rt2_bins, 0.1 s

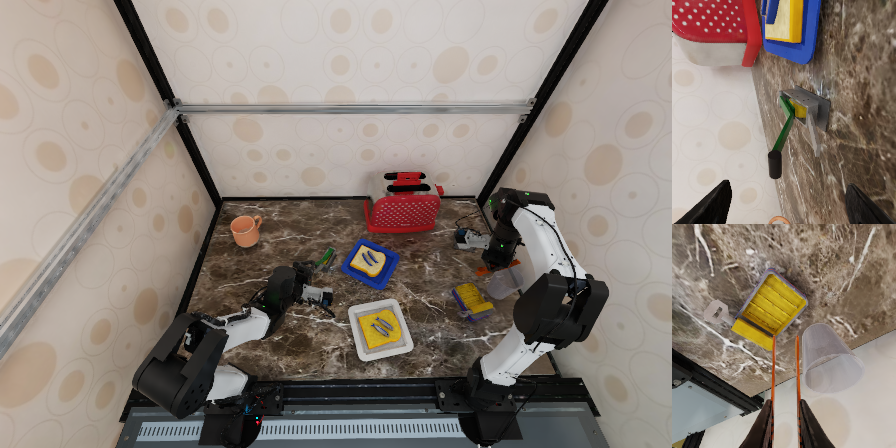R 292 -387 191, -8 -15 -99, 81 -59 3, 19. L 328 144 98, 79 -39 -47, -42 21 -88, 78. Camera -121 66 879, 64 -1 -77, -1 -100 0

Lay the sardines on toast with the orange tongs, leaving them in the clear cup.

0 134 112 128 126 129 129 201 128 128 128 128 128 128 43
